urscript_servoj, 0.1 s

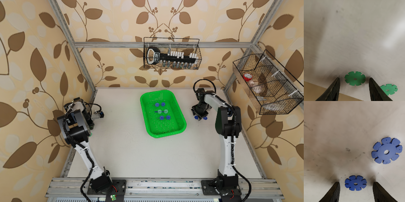R joints 5 134 109 -64 0 66, 450 -270 13, 0 0 -100, -87 -49 0, 51. L joints 28 126 95 -57 0 90, 373 502 14, 1 1 -100, -88 -47 -2, 47. Camera -114 63 882, 64 0 -77, 0 -100 0
servoj([0.0799, 2.3396, 1.8978, -1.1225, 0.0007, 1.1434]) # right
rq_move(116) # right
servoj([0.4839, 2.2006, 1.6496, -0.9957, 0.0021, 1.5632]) # left
rq_move(128) # left

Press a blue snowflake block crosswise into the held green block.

servoj([0.0799, 2.3388, 1.8964, -1.1216, 0.0017, 1.1432]) # right
rq_move(162) # right
servoj([0.4840, 2.2060, 1.6419, -1.0019, 0.0027, 1.5635]) # left
rq_move(174) # left
